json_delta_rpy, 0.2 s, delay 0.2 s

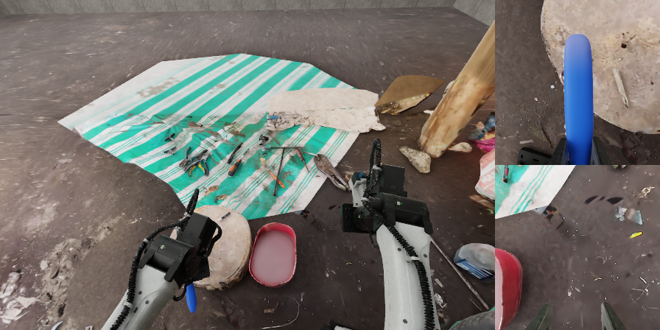R 264 -282 234, 45 -6 -89, -14 -99 -1, 40. L 192 168 170, 28 21 -94, 20 -97 -15, 20. Camera -41 4 813, 68 -3 -73, -7 -100 -3

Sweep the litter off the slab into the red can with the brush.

{"right": {"grip": 0.42}, "left": {"position": {"x": 6.7, "y": -15.5, "z": -26.6}, "rotation": {"roll": 1.8, "pitch": 2.3, "yaw": 3.3}, "grip": 0.00}}
